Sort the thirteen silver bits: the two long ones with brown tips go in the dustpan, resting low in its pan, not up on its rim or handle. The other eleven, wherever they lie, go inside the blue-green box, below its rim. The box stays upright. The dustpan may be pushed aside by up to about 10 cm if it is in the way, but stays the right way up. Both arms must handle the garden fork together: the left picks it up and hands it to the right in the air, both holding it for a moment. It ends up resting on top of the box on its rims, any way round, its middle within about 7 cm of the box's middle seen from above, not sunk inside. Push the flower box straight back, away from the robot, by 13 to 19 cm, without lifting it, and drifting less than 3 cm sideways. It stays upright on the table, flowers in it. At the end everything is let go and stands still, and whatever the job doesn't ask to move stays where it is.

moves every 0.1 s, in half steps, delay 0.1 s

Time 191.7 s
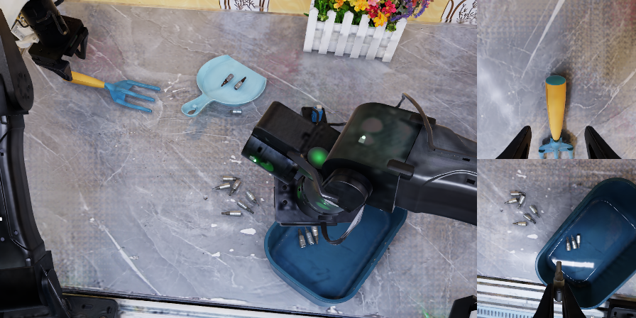C559 R521642314494595530600505503009 L410669409503599511531489594055

R498588496498482502491
R484584505503482506491
R479580510503482510491
R479556510503486510491
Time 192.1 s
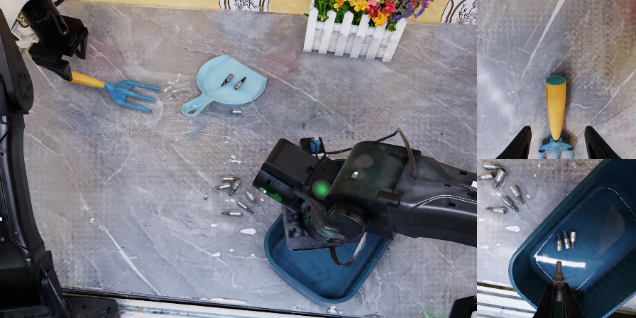C559 R524656312496596527599501512009 L410669409503599511531489594055

R483554508501488506491
R485550507498490502491
R492558503496492498491
R498546500496494498491
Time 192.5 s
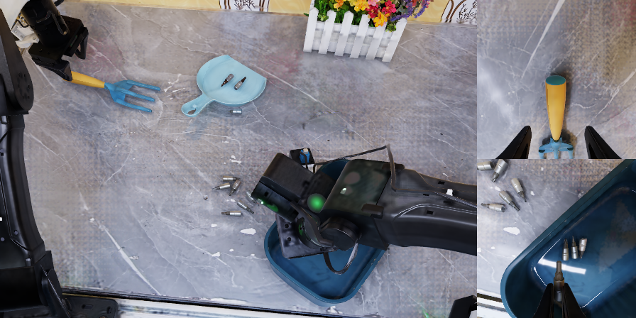C559 R522664313494596528598501517009 L410669409503599511531489594055

R500538498496496500491
R500532498
R502536498494498499491
R504538496494500497491
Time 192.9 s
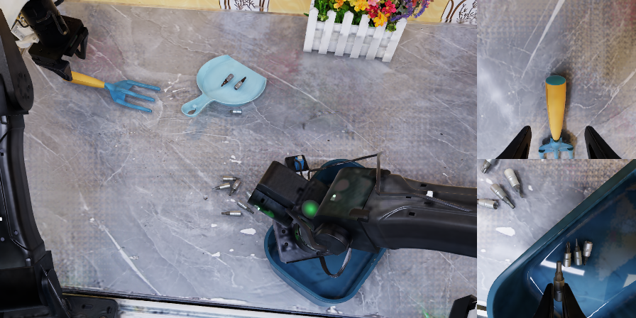C559 R522668313494596528598500519009 L410669409503599511531489594055

R504534496494500497491
R506532495
R507530493
R507530493494500499491
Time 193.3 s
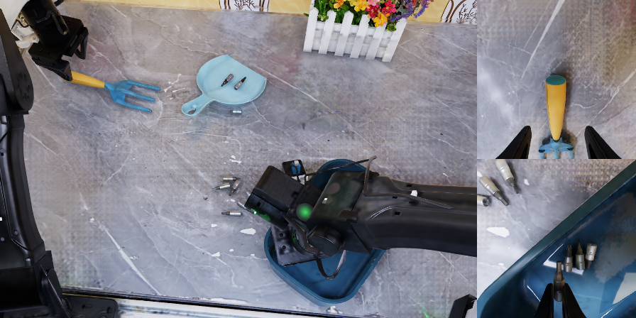C559 R522672313496596527598499520009 L410669409503599511531489594055

R505524493494500499491
R504520496
R506514495
R506514495
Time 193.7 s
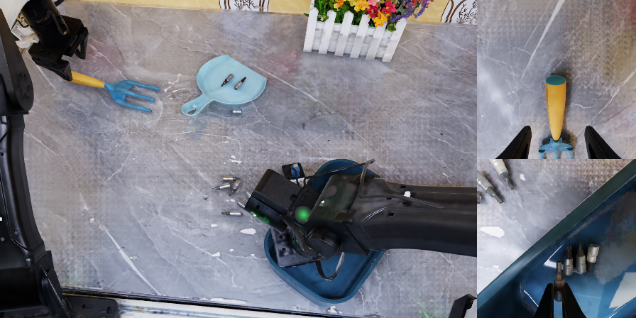C559 R522674313497596526598498520009 L410669409503599511531489594055

R505514493
R505514493
R508512495
R506508497
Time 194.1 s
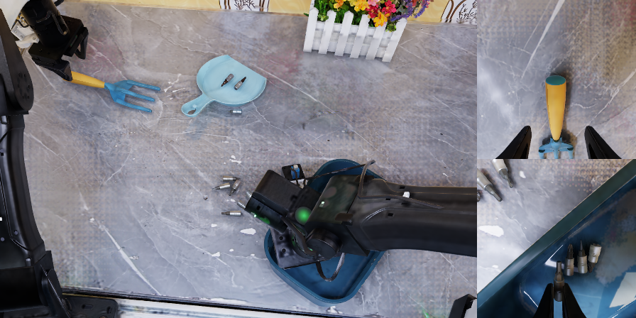C559 R522674312497597525598498520009 L410669409503599511531489594055

R502504500
hold
hold
hold
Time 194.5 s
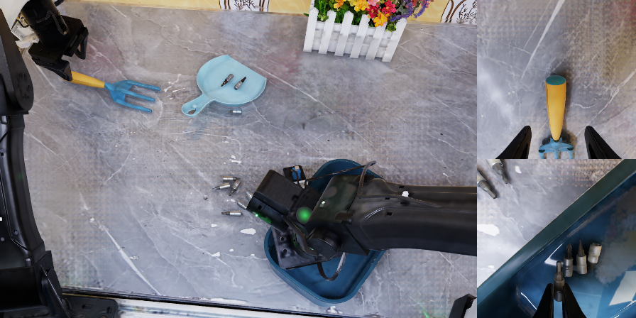C559 R522675312497597524598499520009 L410669409503599511531489594055

hold
R502500498500500500514
R502500498500500500511
R502500500500500500509
hold
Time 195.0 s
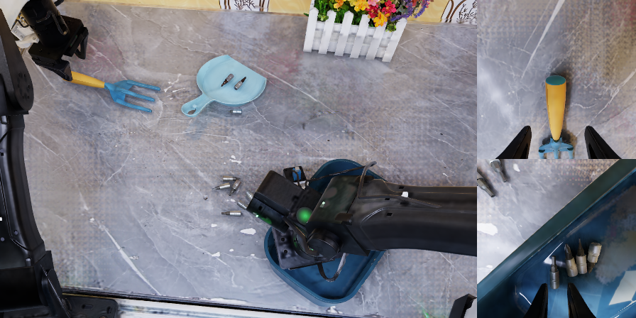C559 R522676312497597524598498520020 L410669409503599511531489594055

hold
hold
R494460503505498506500
R491424507507498509500
R482400520505488508500
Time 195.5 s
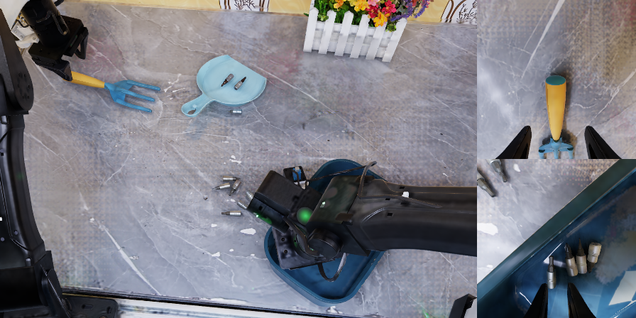C559 R522675312497597524598498520020 L410669409503599511531489594055

R471390533500480504500
R464418548498474498500
R464448550493472491500
R462482550489470487500
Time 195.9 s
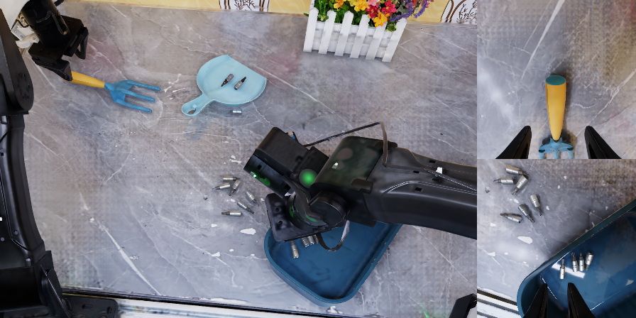C559 R517659319490596526596503527020 L410669409503599511531489594055

R459494554489468487500
R453500557491468493500
R449502559493466495500
R449514557494466497500
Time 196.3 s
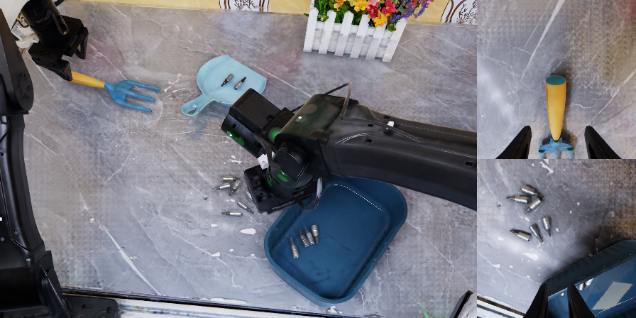C559 R510659329493598520592499539020 L410669409503599511531489594055

R449526555494466499500
R458544544494468499500
R463554536496470500500
R472538525498476502500
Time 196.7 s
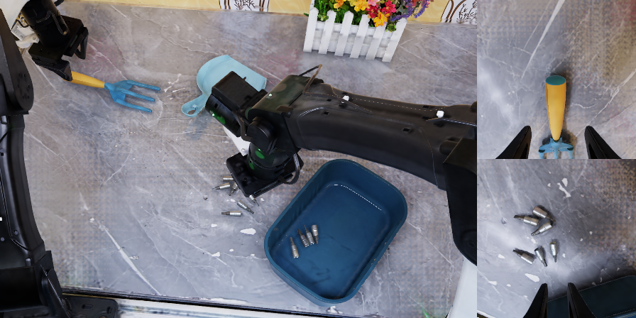C559 R505665336493599515585498552020 L410669409503599511531489594055

R478534518498482504500
R481530514498486504500
R483534510498490502500
R488538505496492500500
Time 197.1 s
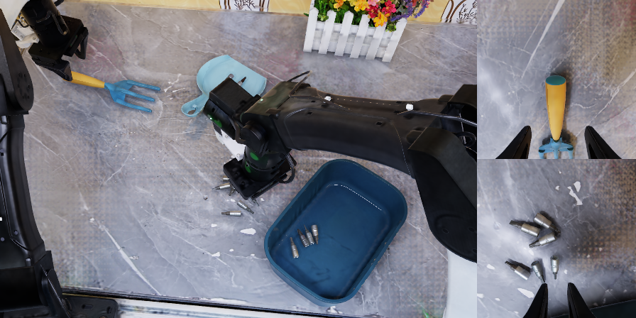C559 R503672338493599513581498559020 L410669409503599511531489594055

R492534501496494500500
R494530501
R498528498496498500500
R498528498
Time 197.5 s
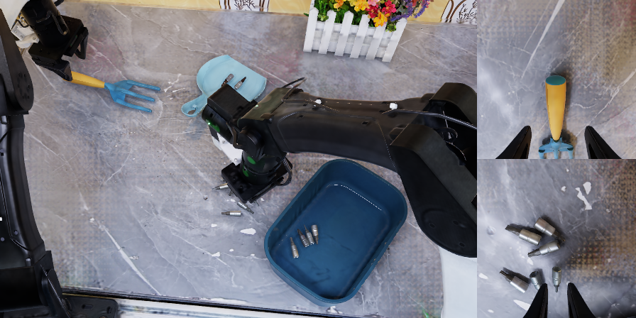C559 R502676339492599512579499562020 L410669409503599511531489594055

R500528496496500498500
R500530496
R500526496
R500520496
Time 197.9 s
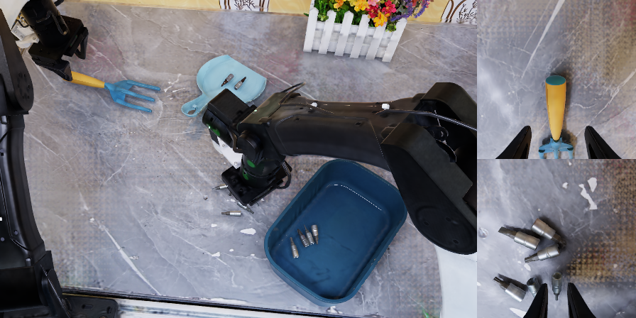C559 R503679339493599511579499562020 L410669409503599511531489594055

R500514498
R498510498
R500510498
R500510496
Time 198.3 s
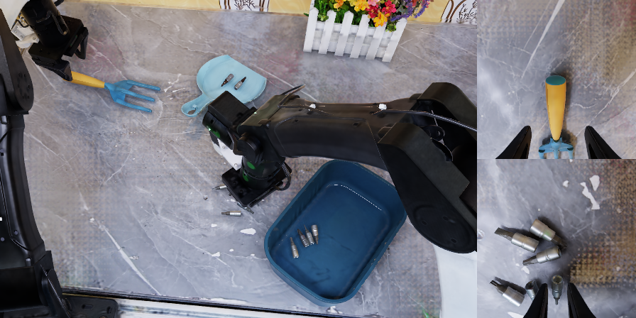C559 R503679339493599511579499562020 L410669409503599511531489594055

R500508496
R500506498
hold
hold
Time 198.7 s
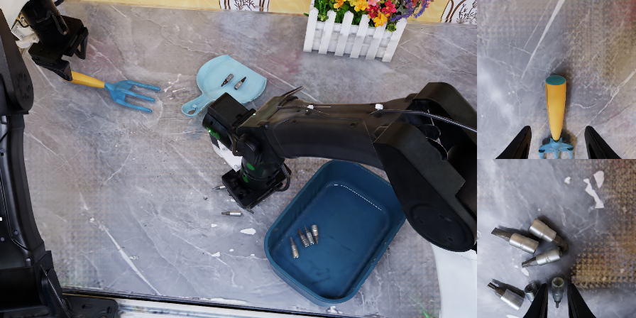C559 R503681338493599510579499562020 L410669409503599511531489594055

hold
hold
R500500500500500498480
R500500500500500498480
R500500500500500498490
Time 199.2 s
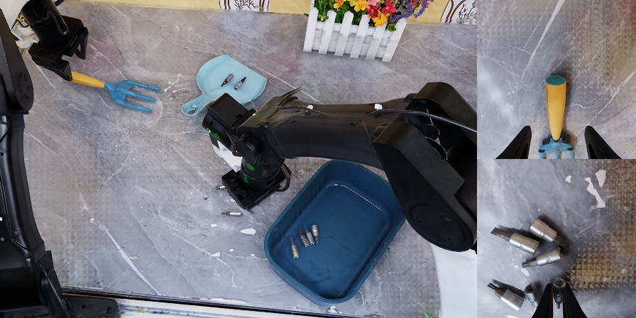C559 R503681338493599510579499562010 L410669409503599511531489594055

R500500500500500500490
R498500500500500500490
R494462505504500504490
R493424507509500507490
R492388505511492511490
R494356501513482515490
R504356484514474517490
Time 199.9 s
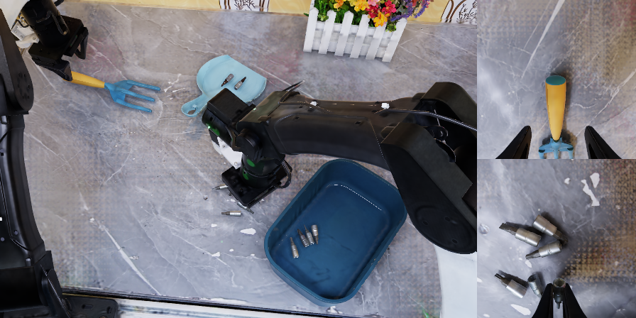C559 R503676338493599510578499563010 L410669409503599511531489594055

R519376464511470513490
R537414440507470509490
R547446425505468506490
R552470415504468504490
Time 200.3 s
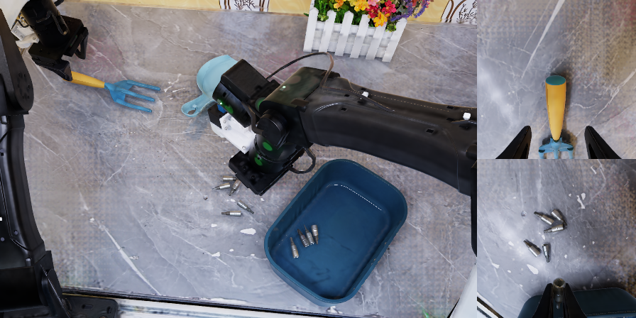C559 R505659334485598515570500572010 L410669409503599511531489594055

R546474415505466506490
R539480418507464509490
R533486421509464511490
R528510429511464513490
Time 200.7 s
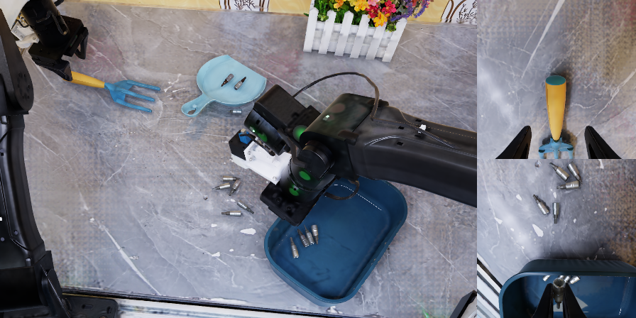C559 R516658321484598512559500581010 L410669409503599511531489594055

R520528438511466513490
R506542459509468513490
R494542478509474513490
R482534496509478513490
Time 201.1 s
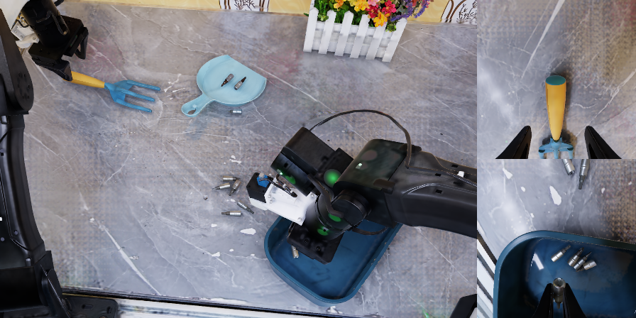C559 R523665310482598510547500588010 L410669409503599511531489594055

R478516502509482513490
R478512502507486511490
R482516500503490508490
R487520495501492506490
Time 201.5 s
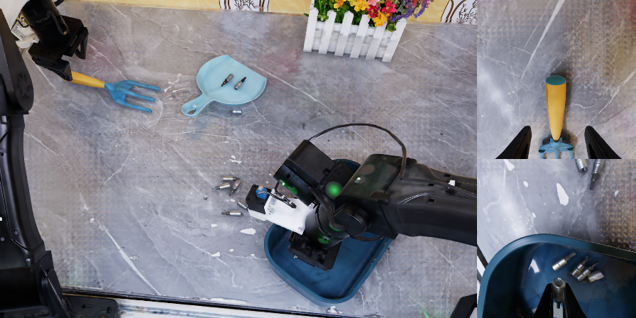C559 R522669310479597511541499591010 L410669409503599511531489594055

R489520495500494504490
R489516495500494504490
R490514497500496504490
R491514495500496504490
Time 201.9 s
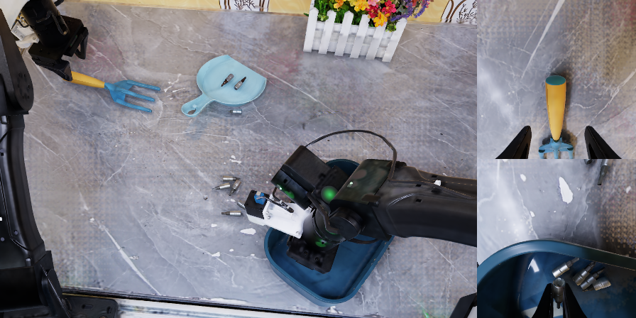C559 R522673310480598509540499592010 L410669409503599511531489594055

R493514493500496504490
R491508493501496506490
R491502495503496506490
R489498495503496506490
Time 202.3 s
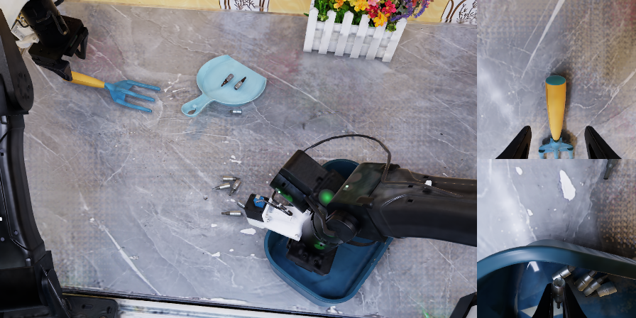C559 R522676310481598509540500592010 L410669409503599511531489594055

R491496495503496506490
R491496495501496506490
R493496495501496506490
R493496495500496504490
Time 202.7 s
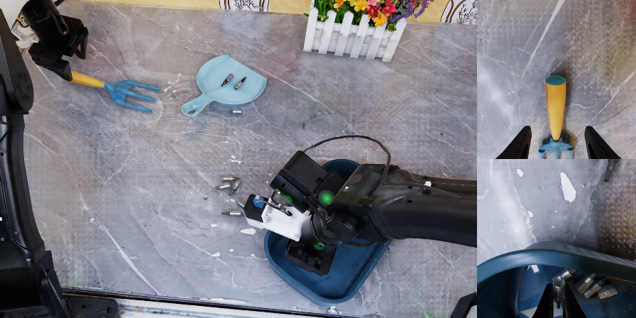C559 R522676310480598509540500592010 L410669409503599511531489594055

R494494497
R494492499
R496492502
R498494502
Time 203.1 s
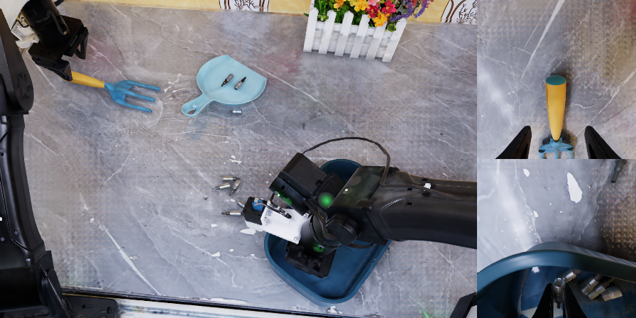C559 R521676309479598508538500592010 L410669409503599511531489594055

R498496502
hold
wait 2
R500500502500500500514
R500500502500500500510
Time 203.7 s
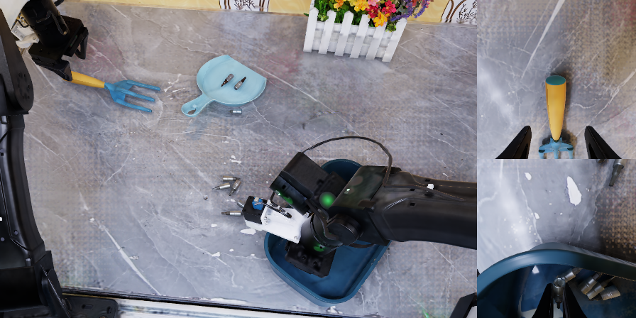C559 R521675309479597509538500593010 L410669409503599511531489594055

R500500502500500500508
hold
hold
hold
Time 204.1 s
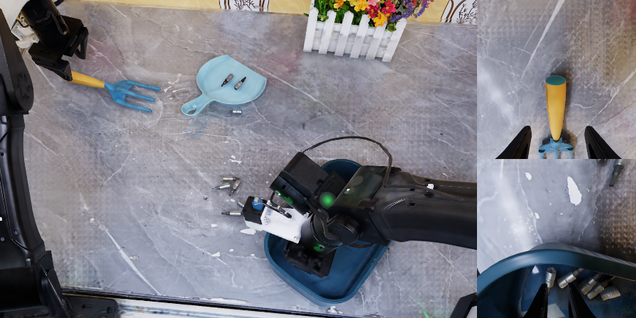C559 R521675309479597509538500593020 L410669409503599511531489594055

R494462505505500506500
R491426507509498509500
R477404516507492505500
R468400523504486500500
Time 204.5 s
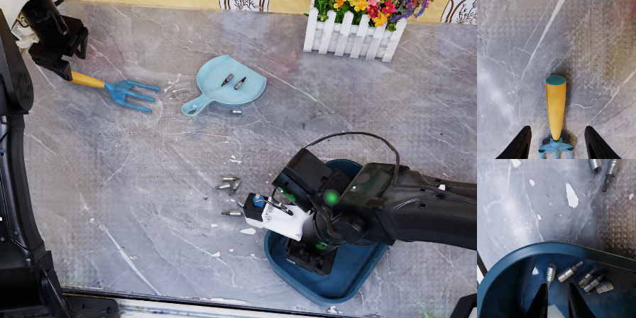C559 R520670310476596511537499593020 L410669409503599511531489594055

R461432530499482490500
R461468530495480484500
R459500530492480481500
R453508535492480481500
